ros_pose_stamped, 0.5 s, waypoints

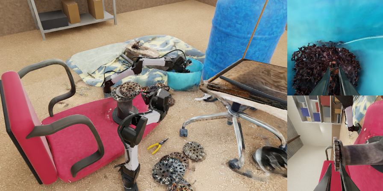R 183 -39 315, -44 90 -1, 5 2 -100, 17. L 685 350 127, 77 11 -63, 13 -99 -2, 19. Camera -88 -1002 1112, 21 75 -63, 96 -27 0
right_pose: {position: {x: 0.1830, y: -0.0394, z: 0.3149}, orientation: {x: -0.686, y: -0.180, z: 0.143, w: 0.690}}
right_gripper: {position: 0.0167}
left_pose: {position: {x: 0.6854, y: 0.3501, z: 0.1266}, orientation: {x: -0.902, y: -0.056, z: -0.427, w: 0.036}}
left_gripper: {position: 0.0185}

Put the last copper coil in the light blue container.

right_pose: {position: {x: 0.1830, y: -0.0394, z: 0.3149}, orientation: {x: -0.686, y: -0.179, z: 0.142, w: 0.690}}
right_gripper: {position: 0.0187}
left_pose: {position: {x: 0.6870, y: 0.3582, z: 0.1245}, orientation: {x: -0.902, y: -0.061, z: -0.427, w: 0.036}}
left_gripper: {position: 0.0000}
